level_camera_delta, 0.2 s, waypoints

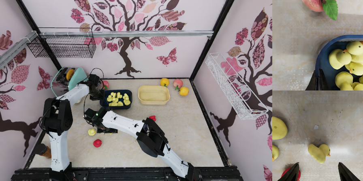R -166 734 307, 0 98 20, 100 0 1, 73. L -268 745 560, 10 93 34, 99 -12 4, 6. Camera 796, 0 76 65, 100 0 0

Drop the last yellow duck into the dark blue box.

R500525506500503499501 L500500500500500500494
